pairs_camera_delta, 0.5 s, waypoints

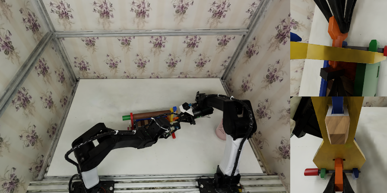R 184 132 910, -91 35 21, -14 -75 64, 10. L 93 152 896, 33 -20 92, 25 96 11, 0. Camera 875, 0 -64 -77

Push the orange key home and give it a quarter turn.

R: position x=+1 y=-2 z=-1 rotation rx=+0.4 ry=-0.2 rz=+0.0 grip=+30 | L: position x=-12 y=+5 z=-21 rotation rx=+0.3 ry=-0.5 rz=-0.5
